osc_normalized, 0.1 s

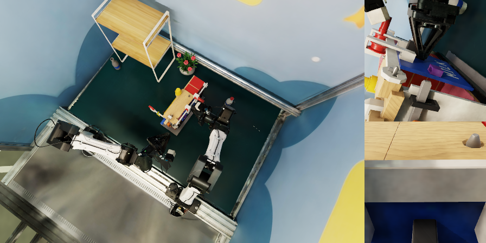R 432 -97 138, 5 96 -26, 100 -6 -1, 12. L 233 -66 182, 95 -23 -21, -29 -40 -87, 17. Camera 183 -180 1007, 18 11 -98, 53 -84 1

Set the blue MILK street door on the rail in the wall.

[0.000, 0.000, 0.000, 0.000, 0.000, 0.000, 1.00, 0.000, 0.000, 0.000, 0.000, 0.000, 0.000, 0.63]
